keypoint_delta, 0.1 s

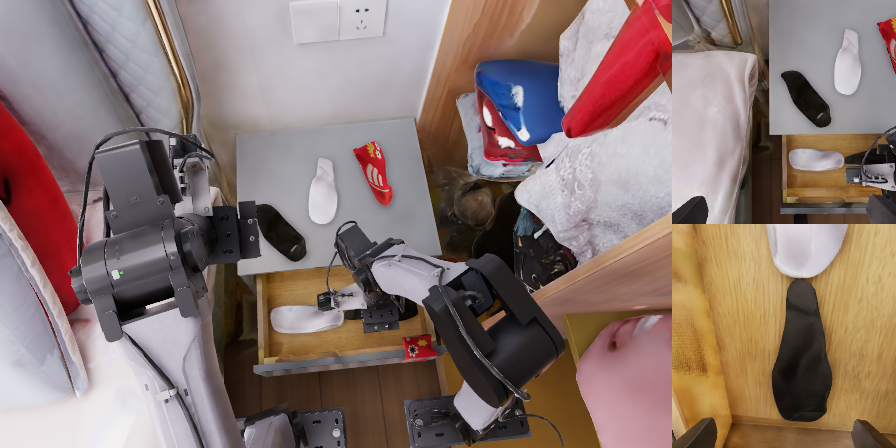R 68 872 184, 4 100 -6, -10 6 99, 78. L -173 518 216, -6 86 50, 100 1 10, 92. Camera 844, -2 92 39, 100 2 0

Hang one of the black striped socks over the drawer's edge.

R494531502497505505489497514 L500500500
